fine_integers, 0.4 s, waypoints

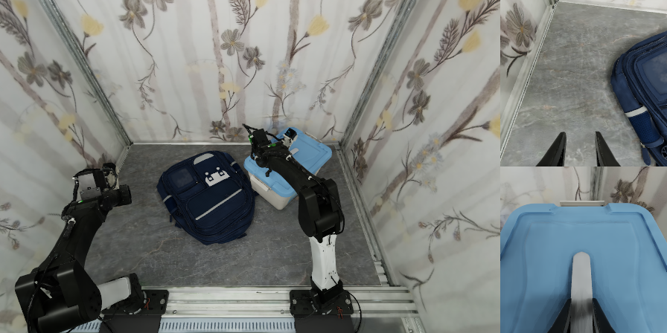R 488 -222 193, 59 -59 -55, -71 -71 1, 20. L 327 401 162, 68 13 -72, 19 -98 1, 30. Camera -134 -64 880, 63 -1 -77, 0 -100 1
48840,-22185,19326,22930,-9417,12373,2002,32711,40085,16192,-28379,-2762,-11510,3023

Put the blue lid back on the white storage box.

48813,-22093,18641,23059,-9251,12179,4036,32677,40097,16261,-28380,-2767,-11498,2996
